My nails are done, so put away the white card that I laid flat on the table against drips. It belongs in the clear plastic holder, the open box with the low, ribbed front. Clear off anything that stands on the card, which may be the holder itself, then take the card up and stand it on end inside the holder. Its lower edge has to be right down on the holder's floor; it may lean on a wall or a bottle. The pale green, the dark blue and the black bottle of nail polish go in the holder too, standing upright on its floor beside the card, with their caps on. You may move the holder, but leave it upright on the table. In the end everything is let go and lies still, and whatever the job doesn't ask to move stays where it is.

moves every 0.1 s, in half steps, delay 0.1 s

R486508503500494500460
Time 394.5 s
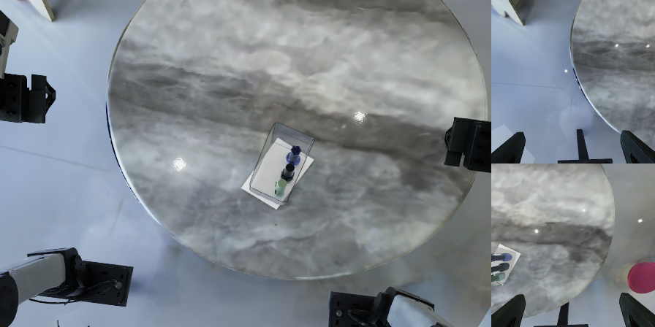C573 R589665307507587548599499486092 L412664327508588547599499485092

R475516506498488500460
R456526513498476500460
R439526522502468500470
R427530523504462501482
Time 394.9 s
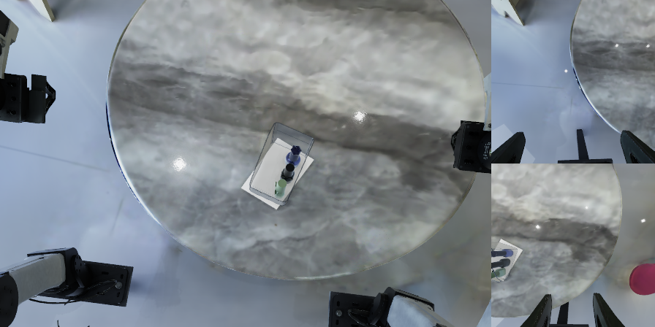C573 R585670309504589546600499493034 L412664327508588547599499485092

R421530522504458501500
R436518514505466503500
R434518515505466503500
R429520520507462504500
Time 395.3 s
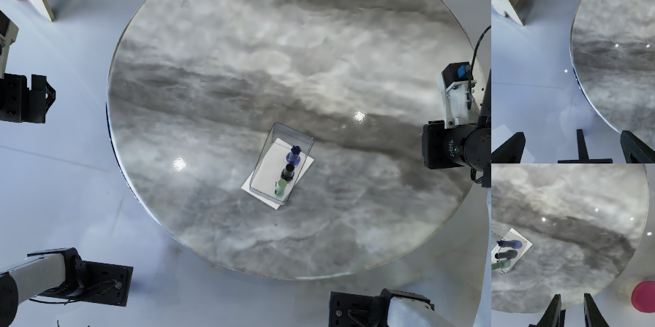C573 R575676313496589545599499512024 L412664327508588547599499485092

R438518516505468505500
R434520517505466505500
R427526521505462503500
R436524516501466504500
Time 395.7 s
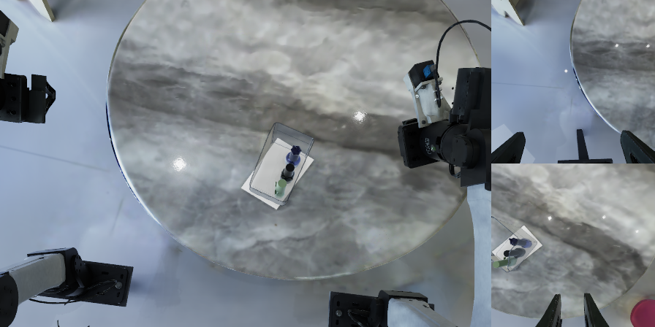C573 R566680316488588546596499528024 L412664327508588547599499485092

R434530517499464504500
R430534524501462504500
R437528518501466504500
R434532517499464504500
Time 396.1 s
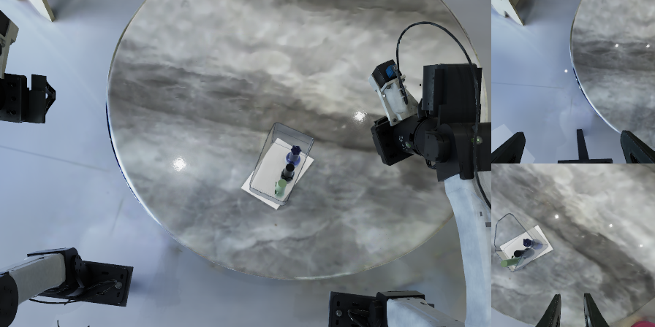C573 R557685319480588543589499545024 L412664327508588547599499485092

R427532523501462506500
R435528519500466506500
R432534515497464505500
R426532519501460504500
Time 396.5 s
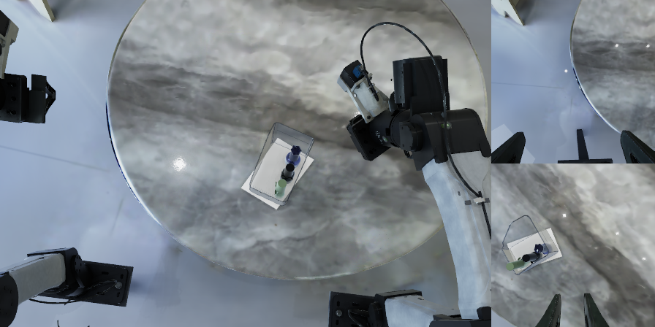C573 R548690323473588539581499559024 L412664327508588547599499485092

R434526517501464504500
R432530515499464504500
R425530521501460506500
R433522519504466507500
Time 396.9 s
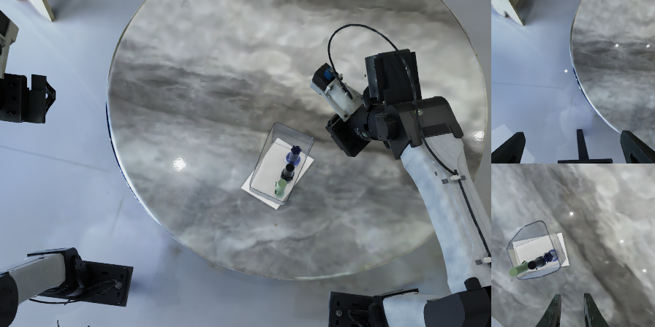C573 R539697326467589532570500572024 L412664327508588547599499485092

R435516521504466507500
R441508519506468507500
R439510522506468507500
R445502520506472509500
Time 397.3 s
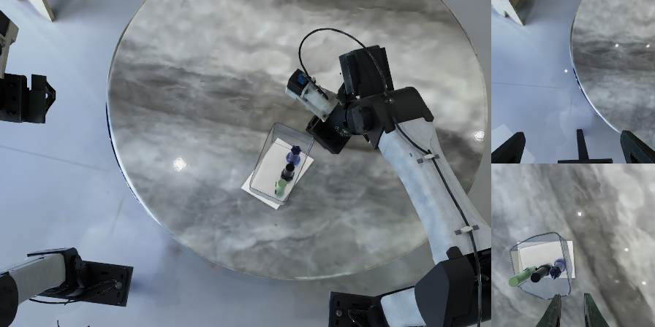C573 R531703328463589525558501582024 L412664327508588547599499485092

R454496520508478508500
R459492519509482510500
R463492518508484508500
R467494515506486509500
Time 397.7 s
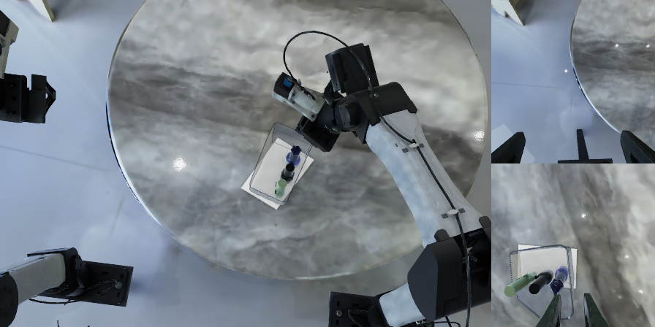C573 R527707329460589522550501587024 L412664327508588547599499485092

R467494515506486509500
R469494514506486509500
R469494514506488509500
R470492512506488507500
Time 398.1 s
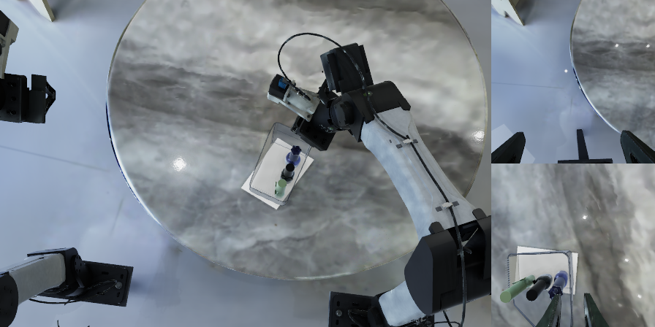C573 R525709330459589521546501589024 L412664327508588547599499485092

R474490511506490507500
R478486510506492507500
R480484509504494507500
R480484509504496507500
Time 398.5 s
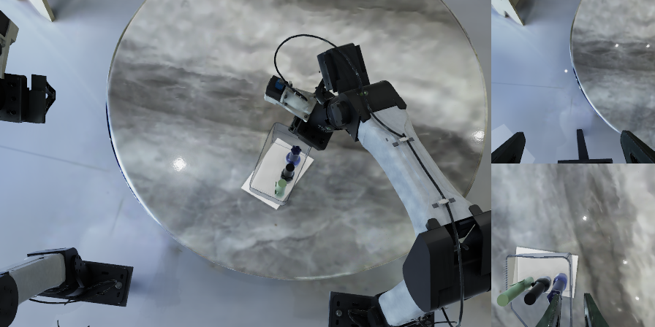C573 R524709331458589520544500590024 L412664327508588547599499485092

R480484509504496507500
R483486506504496507500
R489490505503498505500
R495494503
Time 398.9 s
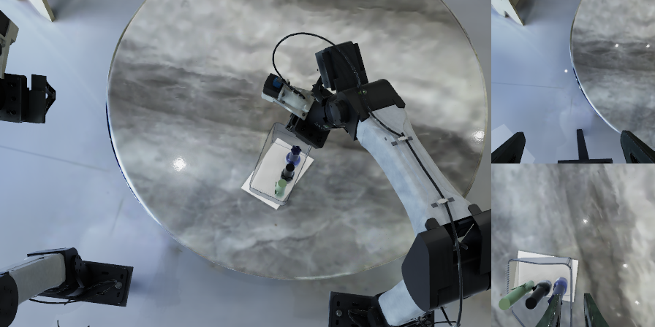C573 R522708332456587521543500590024 L412664327508588547599499485092

R497496503
hold
hold
hold
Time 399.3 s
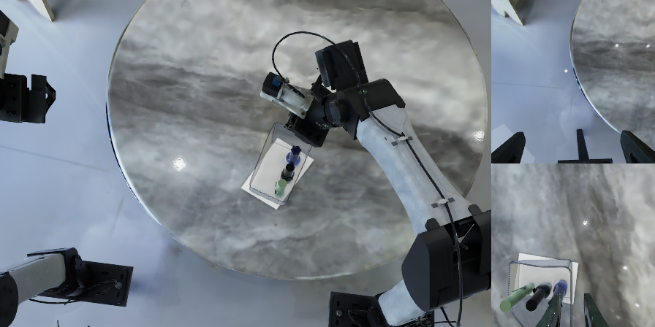C573 R521707332455587521542500591024 L412664327508588547599499485092

hold
R500518498
R497530497498500499500
R499542488495498497500
R503554479491498496500
R505550478489500497500
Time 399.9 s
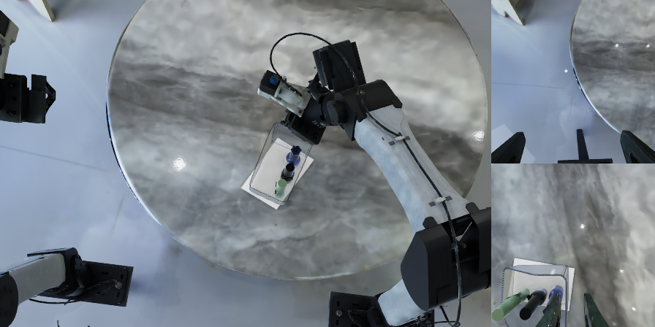C573 R520708334453585524542497591024 L412664327508588547599499485092

R506544482491500496500
R506540484493500498500
R506540484493500498500
R506542482493500498500
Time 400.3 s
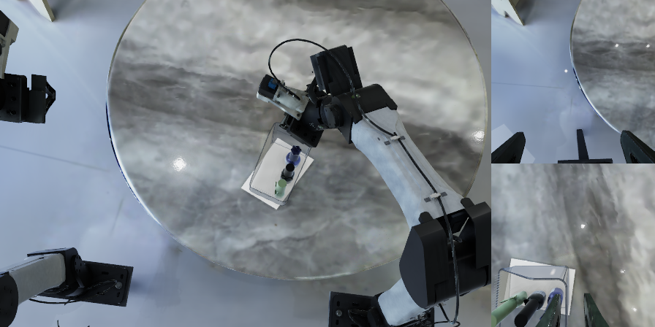C573 R520712334453585524542497591024 L412664327508588547599499485092

R506542484493500498500
R508536482491500496500
R507532480491500496500
R508526482491500498500
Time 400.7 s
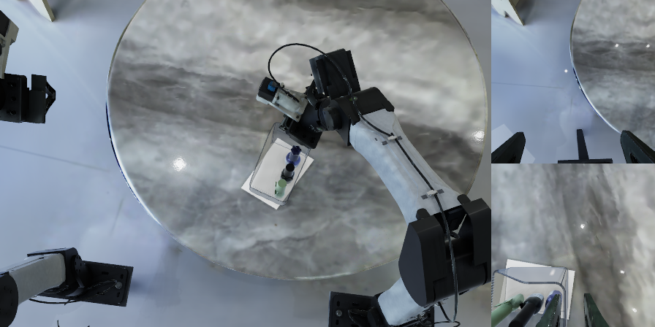C573 R519714334453585524542497591024 L412664327508588547599499485092

R508524482493500498500
R508524482493500498500
R508524482493500496500
R507516486493500498500
R504508491
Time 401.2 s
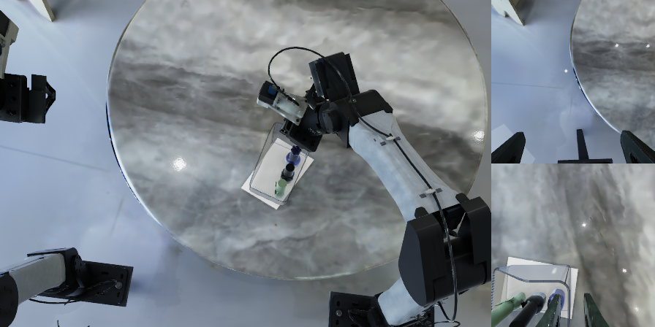C573 R520716333454586522541499591024 L412664327508588547599499485092

R504508493
R503506495
R503502497
hold
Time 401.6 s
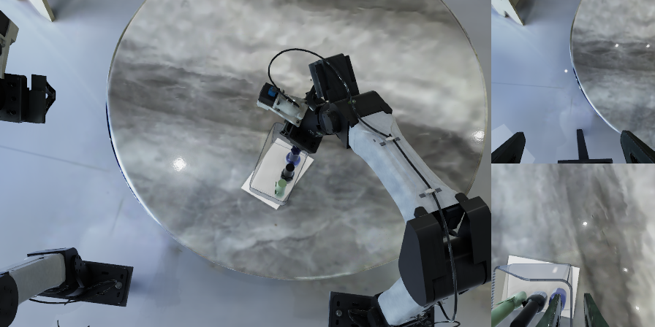C573 R520717332454586521541500591024 L412664327508588547599499485092

hold
hold
hold
R500500500500502500492
R500500500500502500492
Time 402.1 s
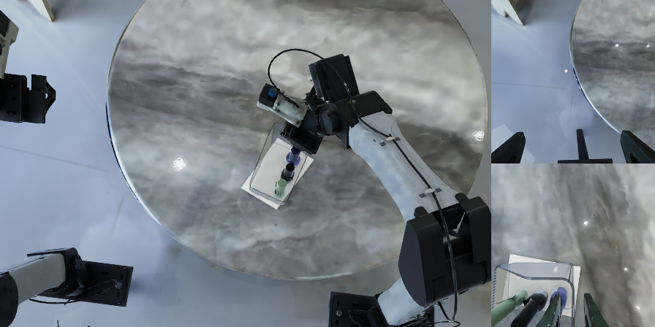C573 R520717332454586521541500591022 L412664327508588547599499485092

R500500502500502500487
R500500500500500500489
R500500500500500500492
hold
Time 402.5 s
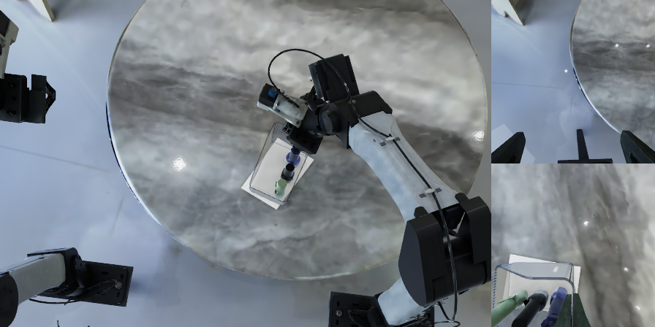C573 R520717332454586521541500591003 L412664327508588547599499485092

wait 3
R499482504502500500498
R496466509504500501498
R483444515
R469424522507502502498
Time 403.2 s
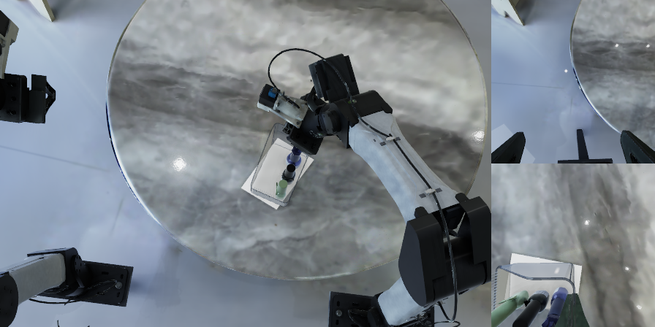C573 R521717331455587519541502591002 L412664327508588547599499485092

R438428540509506504498
R418444550510512506498
R424466542505514505498
R428476541503518505498
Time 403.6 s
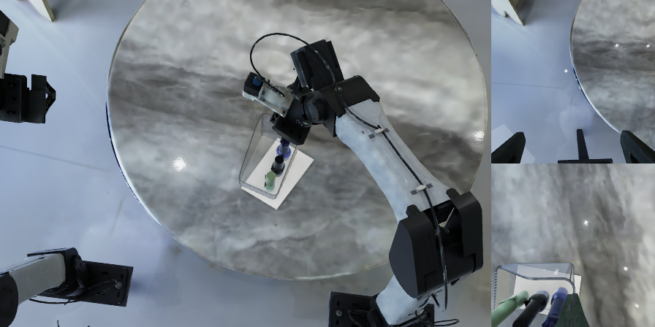C573 R512712334456588519542501591002 L412664327508588547599499485092

R424470550505522505498
R432464548508520506498
R427462547508520508498
R424464550508522508498
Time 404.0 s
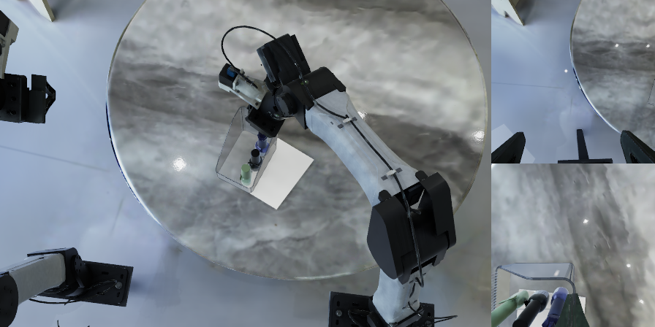C573 R502713339458588521548502588002 L412664327508588547599499485092

R433464546508520508498
R441468538508520506498
R449470536507520504498
R459472533507516504498
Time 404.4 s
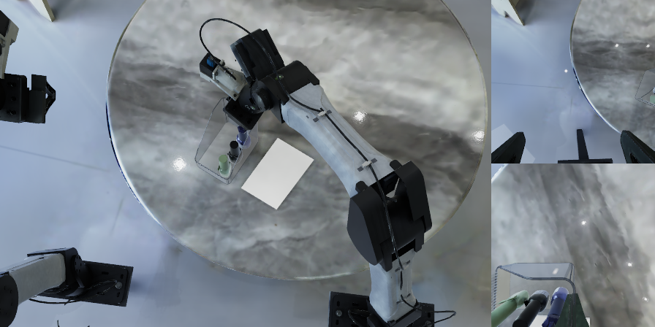C573 R493714344460588524554501584002 L412664327508588547599499485092

R469478524506514507498
R478482520506510507498
R480482519508508506498
R480482519510506506498
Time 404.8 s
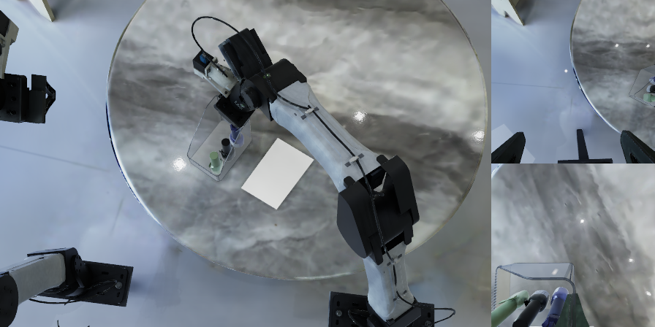C573 R490717345462589525559502581002 L412664327508588547599499485092

R480484518510504506498
R481490513508504506498
R484496510506502507498
R487498507505502505498
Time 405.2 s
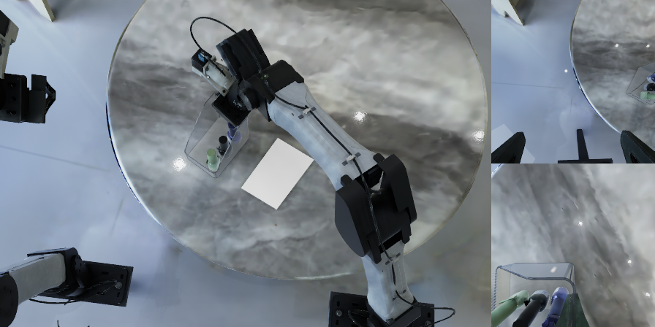C573 R489717347462588528560500580002 L412664327508588547599499485092

R490502502
R489502505
R490502502
R492504500
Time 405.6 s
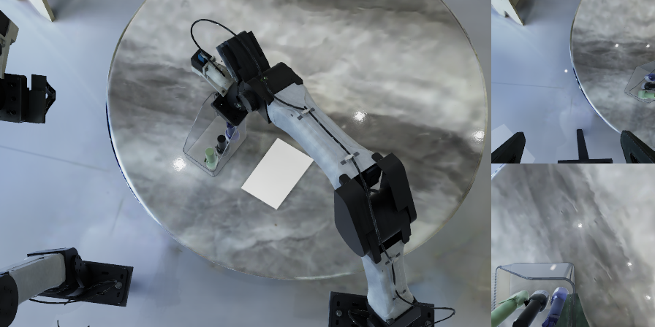C573 R488718348460587529560500580002 L412664327508588547599499485092

R494508500
R494508500500502502518
R496508499500502500518
R496504499500502500512
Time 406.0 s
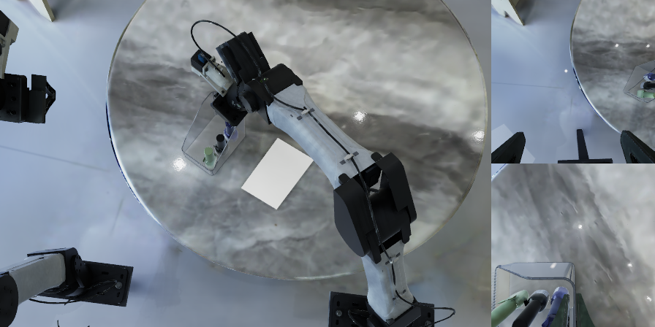C573 R488719348460587529560500580013 L412664327508588547599499485092

R494500501
R494500501
R494500501
R494500501
R496500501
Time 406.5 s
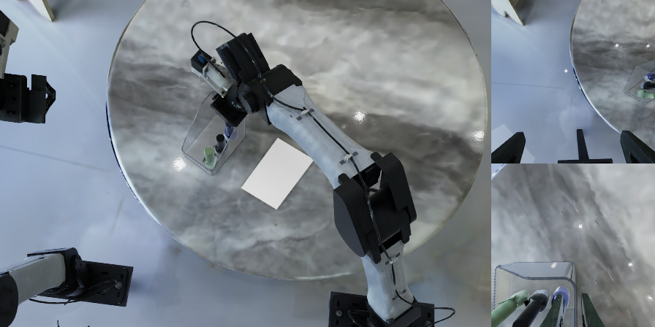C573 R488719348460587529560501580019 L412664327508588547599499485092

hold
hold
hold
R499486504502500501500
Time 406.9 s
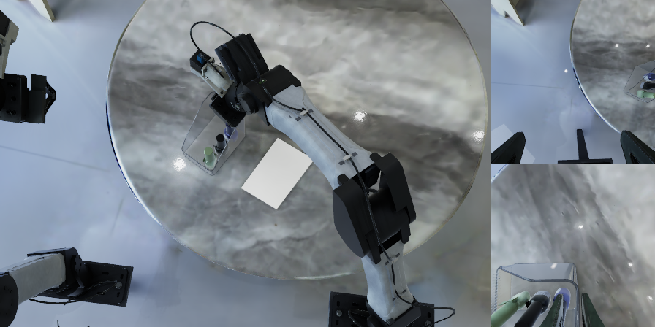C573 R487719348460587530560501580019 L412664327508588547599499485092

R496470507
R494440510505500503500
R491406515508500506500
R489368513513504509500
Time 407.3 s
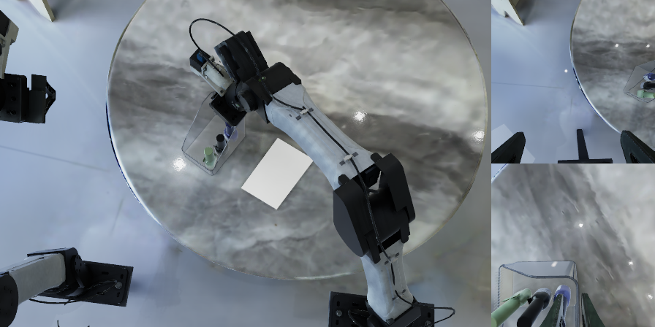C573 R488716347461587529560501580019 L412664327508588547599499485092

R491344504515506509500
R494336493516514513540
R496330484518518516540
R505356470514530513540
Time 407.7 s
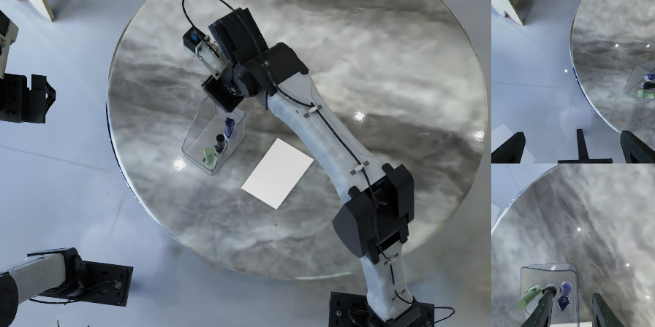C573 R486699347460586532563500578050 L412664327508588547599499485092

R513362462512540514533
R518406458504548507521
R523448461499552502506
R528482464495554497500
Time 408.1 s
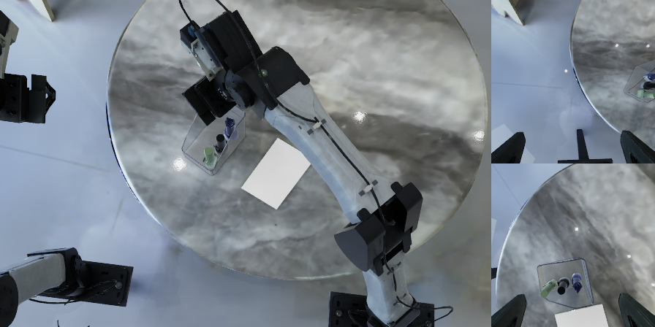C573 R485690341465586538575501566091 L412664327508588547599499485092

R535502460492556494500
R541506457496558491500
R543500456500558492500
R545492458506558490500
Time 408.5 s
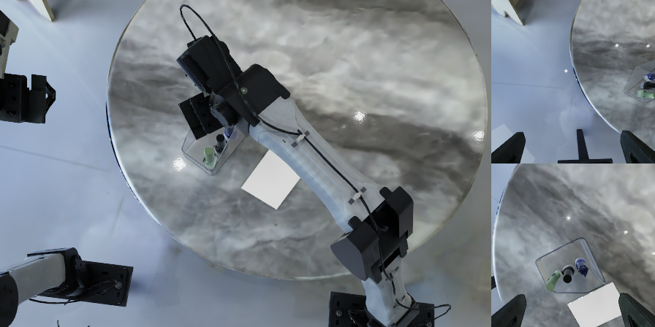C573 R487697334482591538589499545091 L412664327508588547599499485092

R547488459508558492500
R550486461514558490500
R552486460518558489500
R554482461522558490500
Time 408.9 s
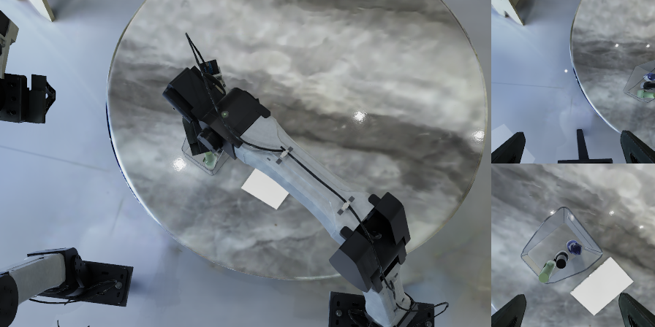C573 R492703326501592540597490521091 L412664327508588547599499485092

R555478465527556491500
R556472467533554494500
R556468469539552492500
R556466469544550493500
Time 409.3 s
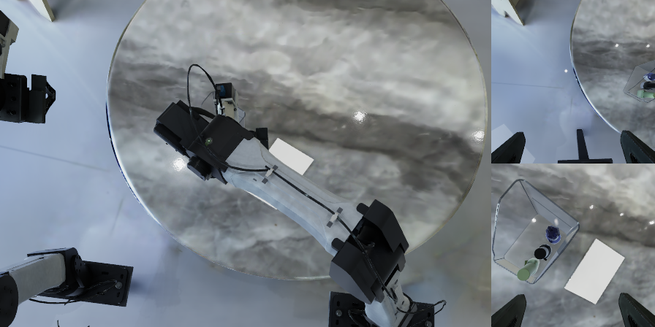C573 R497707319520587545598480496091 L412664327508588547599499485092

R555466472546548494500
R552488477550544495500
R549508481555540496500
R541526490548530500500
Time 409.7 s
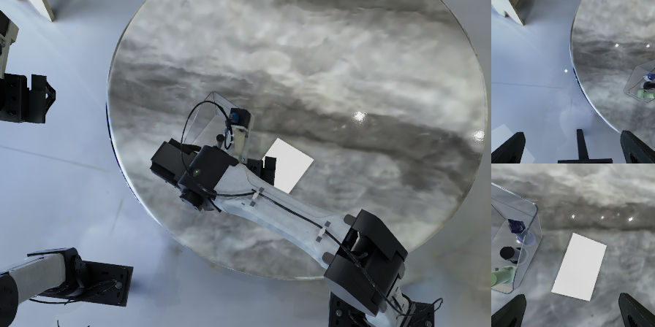C573 R504711312537577553593474473091 L412664327508588547599499485092

R527534499542522504500
R524542504534518504500
R519528503525512502500
R519538501521508501500
